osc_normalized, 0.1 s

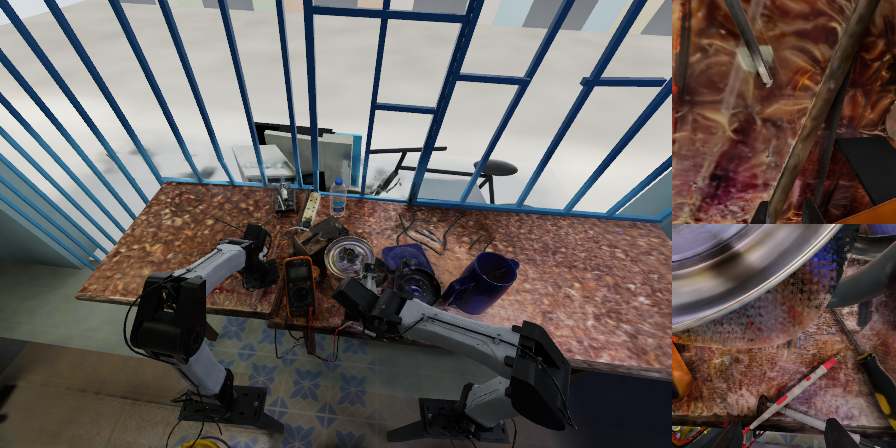R 244 -36 131, 54 9 -84, -2 -99 -12, 48. L 328 243 63, 15 -21 -96, 30 -92 25, 20. Camera -83 30 858, 65 2 -76, 6 -100 2

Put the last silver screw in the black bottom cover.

[-0.027, -0.119, -0.063, -0.034, -0.004, 0.090, -0.02, 0.000, -0.004, 0.004, 0.000, -0.004, -0.009, 0.56]
